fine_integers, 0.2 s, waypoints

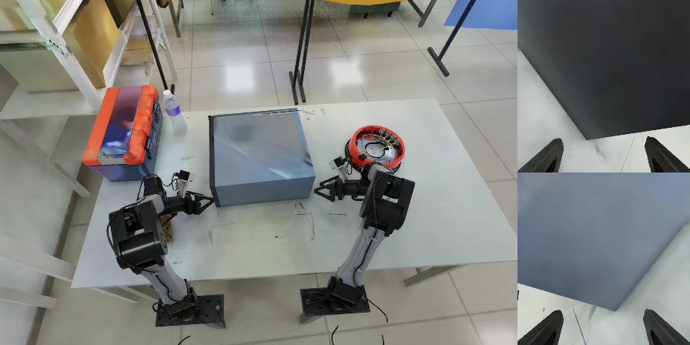R 380 -243 70, 30 86 -40, 64 -50 -58, 75. L 359 186 75, 38 -82 -43, -56 -58 60, 76. Camera -106 10 956, 54 -2 -84, -6 -100 -1
37995,-24307,6954,-19969,-5602,-7726,7472,35862,18601,7481,20717,-4288,7908,7646

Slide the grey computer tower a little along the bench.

38172,-22854,6517,-20020,-5619,-7724,7508,35782,17191,7465,20729,-4170,7702,7536
